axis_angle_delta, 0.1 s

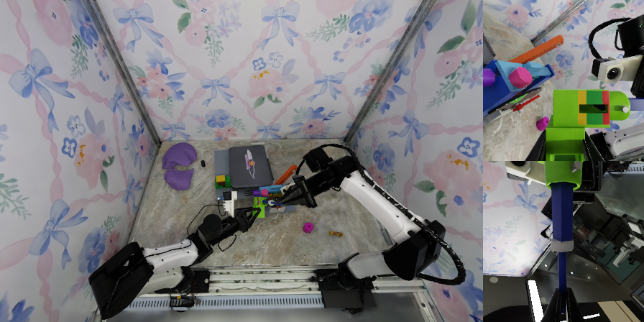R 164 -42 339, -40 90 -16, -69 -41 -59, 6. L 202 29 204, 52 -86 -2, -49 -31 81, 30. Camera -116 85 900, 62 -1 -78, -1 -100 0

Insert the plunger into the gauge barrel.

right position: 0.6 0.4 -1.3; rotation: -0.63 -0.63 0.46 0.8; gripper: 0.0
left position: 0.0 0.0 0.0; gripper: 1.6
